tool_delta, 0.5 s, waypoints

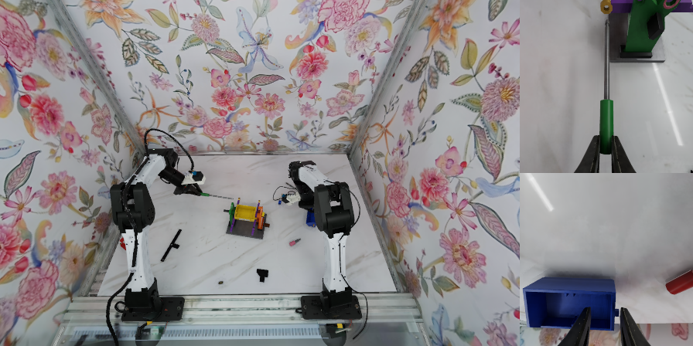R 233 855 503, 39 91 -12, 24 2 97, 29. L -268 794 542, 65 76 -10, -16 1 -99, 12. Camera 901, 0 77 64, 100 0 0

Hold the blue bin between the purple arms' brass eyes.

R499505510499502502500 L500500500500500500488
